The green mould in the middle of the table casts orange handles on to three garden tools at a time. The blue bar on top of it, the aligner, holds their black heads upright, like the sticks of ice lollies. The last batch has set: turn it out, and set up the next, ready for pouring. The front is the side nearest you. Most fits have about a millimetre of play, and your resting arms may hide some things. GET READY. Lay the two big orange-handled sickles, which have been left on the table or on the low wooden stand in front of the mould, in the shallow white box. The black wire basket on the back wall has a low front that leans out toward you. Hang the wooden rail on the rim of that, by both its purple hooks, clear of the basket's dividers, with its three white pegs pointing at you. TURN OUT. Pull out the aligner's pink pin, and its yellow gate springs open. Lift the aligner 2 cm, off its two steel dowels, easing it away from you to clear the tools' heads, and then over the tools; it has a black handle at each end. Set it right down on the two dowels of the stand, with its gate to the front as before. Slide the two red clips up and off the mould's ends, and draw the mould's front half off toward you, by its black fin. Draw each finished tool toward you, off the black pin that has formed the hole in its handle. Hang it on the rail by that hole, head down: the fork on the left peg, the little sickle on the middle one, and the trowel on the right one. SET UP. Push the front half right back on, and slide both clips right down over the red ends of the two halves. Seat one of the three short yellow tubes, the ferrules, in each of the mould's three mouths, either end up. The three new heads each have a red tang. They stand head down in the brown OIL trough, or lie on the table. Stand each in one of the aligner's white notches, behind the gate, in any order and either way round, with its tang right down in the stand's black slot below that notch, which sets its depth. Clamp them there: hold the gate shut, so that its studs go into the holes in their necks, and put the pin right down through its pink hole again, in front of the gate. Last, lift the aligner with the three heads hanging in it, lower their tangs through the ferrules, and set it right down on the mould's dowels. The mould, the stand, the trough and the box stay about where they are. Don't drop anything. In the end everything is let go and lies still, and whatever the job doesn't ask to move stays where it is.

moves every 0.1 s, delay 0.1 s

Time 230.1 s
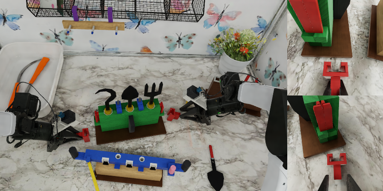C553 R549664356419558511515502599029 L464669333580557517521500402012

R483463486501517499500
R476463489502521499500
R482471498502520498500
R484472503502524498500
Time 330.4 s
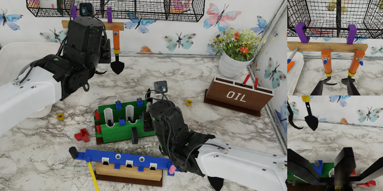C553 R521640349484544589598500518012 L478605381499537593600498502038

R500490500 L501498494500499496522
R500478500 L502496489500499491522
R500466500 L503492481500497484512
R498457503 L505483475501497477500
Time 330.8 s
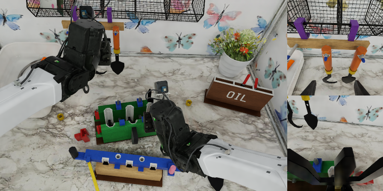C553 R522638348484545588598499518012 L477608380499539592600496503059

R498452503 L506475471502496472500
R499454502 L510474469502496470500
R500456500 L511478469501496469500
R500456500 L510484470500496469500
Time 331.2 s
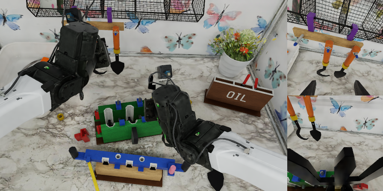C553 R521623349483542589598501518012 L477603373503538593596474507059

R501459499498499498490 L509488470499495470500
R501462499498499498490 L508488470499495470500
R500470498497500501490 L509487470500495469500
R499477498496500504490 L508487470500495469500
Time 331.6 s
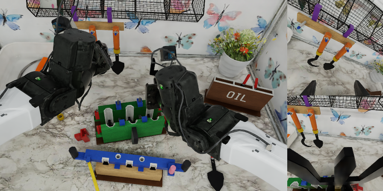C553 R521609349483542589598501518012 L479601364509537592586450511059

R497486497495502512490 L507487471500495469500
R495490497494502518490 L507486472501495469500
R492492497494503524490 L507486473501494468500
R490490498495503527490 L507486473502494468500
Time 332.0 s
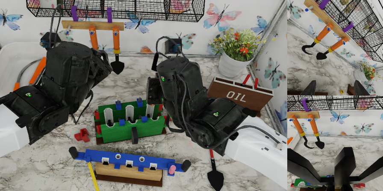C553 R521606348482545588598511514012 L481600355515536592570430516059

R490488498496503530490 L506486474502493468500
R490488498496503531490 L505487474502493468500
R489489498496503531490 L504486475502492468500
R489491499496503531490 L503486474502492468500
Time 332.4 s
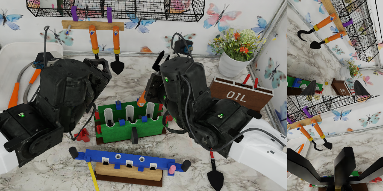C553 R519605347475544586593536508012 L484600346520533592549415519059

R488492500495503531490 L503486475501492468500
R489492500495503531490 L502487475501492468500
R489490500496503530490 L501487476501491469500
R491490500497503528490 L500488478501492471500
